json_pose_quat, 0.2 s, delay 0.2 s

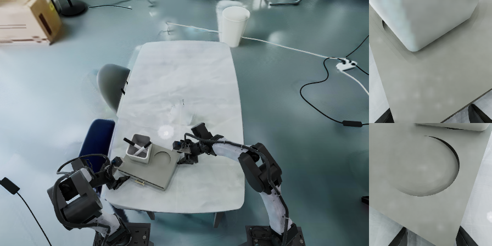R 343 95 29, -8 77 -63, 99 11 0, 49. L 268 354 30, 52 -57 -63, -77 -64 -5, 73. Camera -91 36 981, 55 3 -83, 2 -100 -2
{"right": {"position": [0.343, 0.095, 0.029], "rotation": [0.320, -0.604, -0.671, -0.287], "gripper": 0.049}, "left": {"position": [0.268, 0.354, 0.030], "rotation": [0.162, 0.814, -0.393, 0.396], "gripper": 0.073}}

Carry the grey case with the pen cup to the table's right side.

{"right": {"position": [0.348, 0.114, 0.037], "rotation": [0.348, -0.553, -0.703, -0.279]}, "left": {"position": [0.257, 0.336, 0.032], "rotation": [0.199, 0.804, -0.378, 0.413], "gripper": 0.072}}
